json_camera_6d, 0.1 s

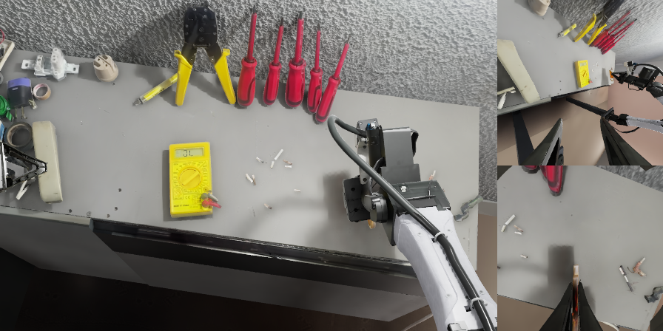R 191 43 1005, -3 -3 100, 99 -16 3, 7. L -312 7 875, 70 -1 71, 70 -16 -70, 50. Camera 1023, 0 -33 -94
{"right": {"position": [0.191, 0.043, 1.005], "rotation": [-0.160, -0.986, -0.036, 0.987, -0.161, 0.025], "gripper": 0.007}, "left": {"position": [-0.312, 0.007, 0.875], "rotation": [-0.122, -0.987, 0.107, 0.699, -0.162, -0.697], "gripper": 0.050}}

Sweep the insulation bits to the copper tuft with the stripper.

{"right": {"position": [0.180, 0.034, 0.984], "rotation": [-0.080, -0.993, -0.089, 0.997, -0.082, 0.011], "gripper": 0.000}, "left": {"position": [-0.312, 0.007, 0.875], "rotation": [-0.121, -0.987, 0.106, 0.699, -0.160, -0.697], "gripper": 0.050}}
